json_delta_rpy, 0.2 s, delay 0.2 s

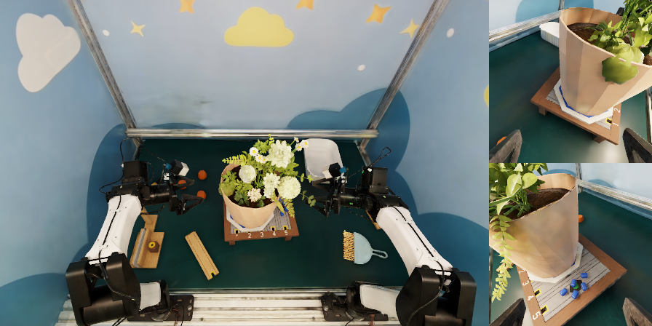R 301 -182 228, 38 85 -36, 86 -47 -19, 92. L 301 210 232, 36 -86 -36, -87 -45 20, 92. Camera -125 58 890, 64 -1 -77, 0 -100 2

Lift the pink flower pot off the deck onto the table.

{"right": {"position": {"x": 0.8, "y": 5.0, "z": -1.2}, "rotation": {"roll": 1.3, "pitch": -1.5, "yaw": 1.8}}, "left": {"position": {"x": 0.0, "y": -1.9, "z": -2.2}, "rotation": {"roll": -1.3, "pitch": -1.5, "yaw": -1.6}}}
